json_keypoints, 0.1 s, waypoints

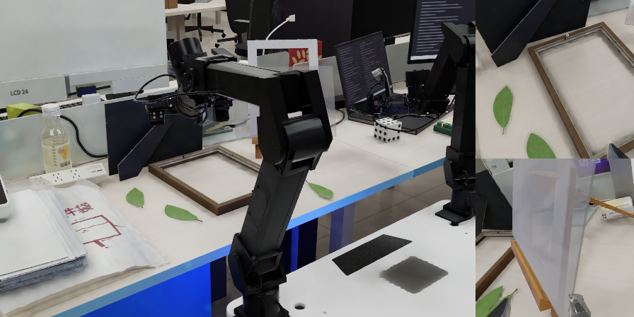R 385 -351 143, 82 54 -16, 47 -81 -35, 36. L 353 214 244, 76 -33 -56, -41 -91 -3, 88. Camera -610 830 627, 73 -57 -39, -62 -79 0
{"right": {"points": [286.6, -416.4, 162.4, 372.2, -328.3, 153.2, 398.6, -373.9, 133.5]}, "left": {"points": [262.4, 253.6, 311.8, 331.0, 165.2, 242.7, 375.6, 263.3, 245.4]}}

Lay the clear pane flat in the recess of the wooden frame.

{"right": {"points": [314.6, -433.7, 165.5, 391.3, -337.4, 160.7, 421.2, -378.5, 137.7]}, "left": {"points": [285.0, 243.0, 337.1, 339.7, 149.4, 262.5, 393.7, 242.7, 262.9]}}
